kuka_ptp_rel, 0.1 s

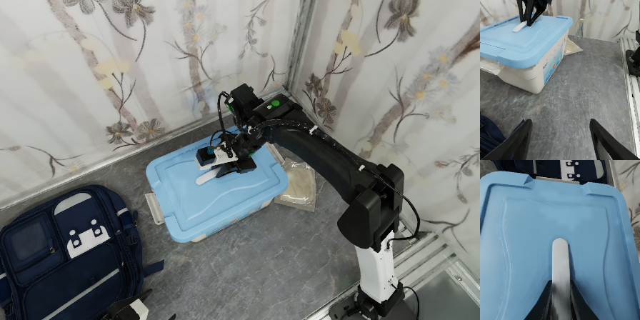R joints 12 123 119 -69 -36 -75, 443 -111 196, 12 63 -77, 99 -1 14, 21. L joints -9 56 30 -15 52 33, 228 135 177, 33 -85 -41, -93 -37 2, 70. Camera 145 -9 787, 44 -24 -87, -48 -88 0

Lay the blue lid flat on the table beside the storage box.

R: PTP_REL {A1 0.15, A2 -0.43, A3 1.92, A4 -1.25, A5 0.59, A6 -0.11}
R: GRIP(0.0)
L: GRIP(70.0)
